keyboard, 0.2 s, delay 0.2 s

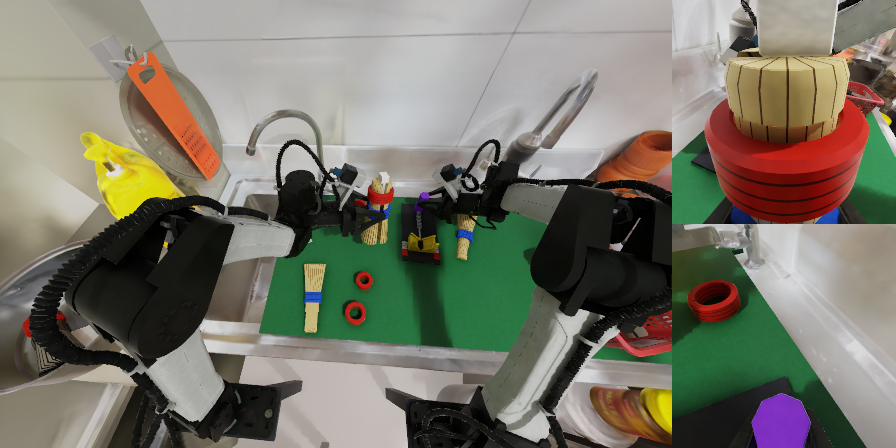R 238 498 412, -78 42 47, 52 0 85, 26. L 82 404 309, 99 9 12, 14 -24 -96, 47. Camera 556, -3 83 56, 100 3 0

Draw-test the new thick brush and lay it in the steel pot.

R> x26 L> d25 f9 s13 k15 q2 j5 x46
